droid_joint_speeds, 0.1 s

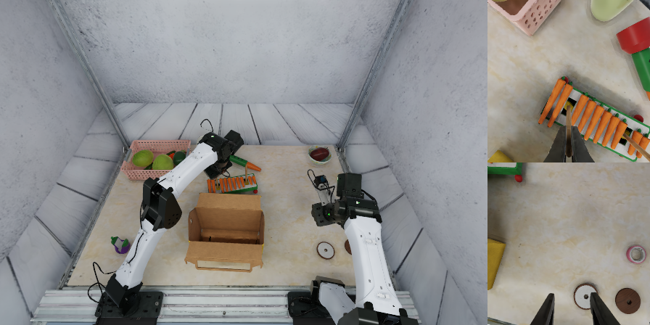R joints -10 58 55 -60 -12 -22, 238 -311 190, 47 12 -87, 25 -97 0, 35. L joints -36 141 143 -83 -24 -75, 447 60 147, 36 23 -90, 64 -77 6, 6. Camera -145 -56 875, 66 0 -75, 0 -100 1

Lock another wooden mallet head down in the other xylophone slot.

[0.00, 0.00, 0.00, 0.00, 0.00, 0.00, 0.62, -0.03, 0.03, 0.05, -0.04, -0.01, -0.04, 1.00]
